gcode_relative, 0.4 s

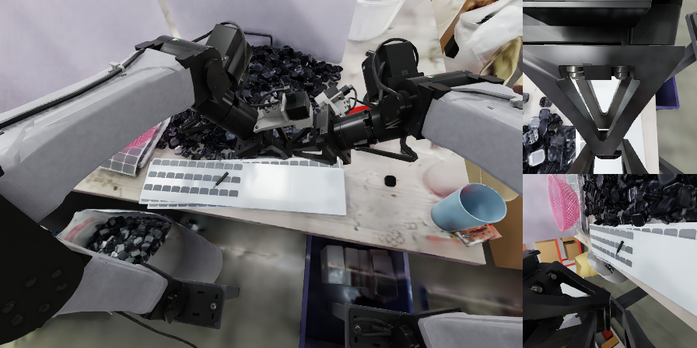R 301 1 169, 0 83 -55, -3 -55 -83, 26. L 296 25 168, -1 -68 -74, -100 0 2, 26. Camera 56 5 553, 43 13 -90, 13 -99 -8

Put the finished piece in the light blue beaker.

T1 G91 G1 X-0.4 Y0.7 Z0.8 A0.5 B0.0 C0.1 S0.0
T2 G91 G1 X0.0 Y0.0 Z0.0 A0.0 B0.0 C0.0 S18.5
